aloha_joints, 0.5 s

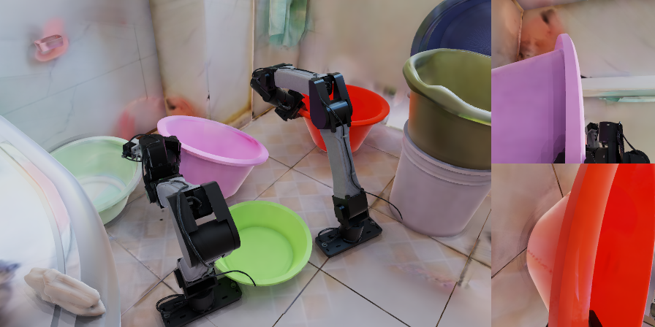R joints 4 119 106 -72 53 1, 423 -332 176, 9 -79 -61, -3 -61 79, 19. L joints 1 63 31 24 31 -80, 359 155 249, 86 -49 -13, 5 -16 99, 13. Camera -491 362 875, 68 -35 -64, -45 -89 0
[0.013, 1.101, 0.546, 0.426, 0.533, -1.396, 0.14, 0.072, 2.083, 1.851, -1.261, 0.922, 0.020, 0.20]

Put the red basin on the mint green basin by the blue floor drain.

[0.056, 1.310, 0.316, 0.912, 0.801, -1.536, 0.33, 0.072, 2.083, 1.851, -1.261, 0.920, 0.018, 0.00]
